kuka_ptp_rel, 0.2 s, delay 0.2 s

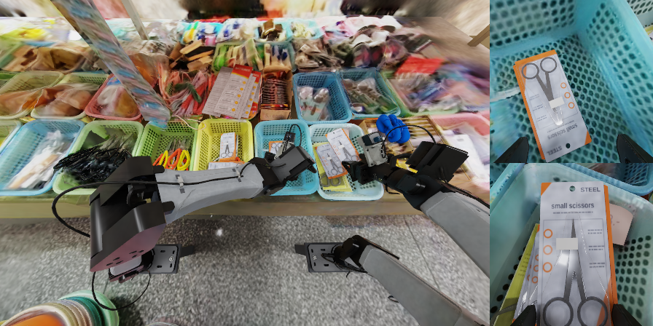R joints -29 65 31 -14 -26 -43, 295 -390 126, 75 9 -66, 31 -93 22, 63. L joints -63 124 88 -13 -25 -34, 310 -152 96, 65 -35 -68, -38 -92 11, 76. Camera 54 -11 575, 46 0 -89, -1 -100 -1

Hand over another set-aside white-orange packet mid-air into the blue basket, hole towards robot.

R: PTP_REL {A1 0.02, A2 -0.10, A3 -0.19, A4 0.12, A5 0.08, A6 -0.01}
R: GRIP(56.0)
L: PTP_REL {A1 0.02, A2 0.04, A3 -0.11, A4 -0.03, A5 0.09, A6 0.03}
L: GRIP(75.5)
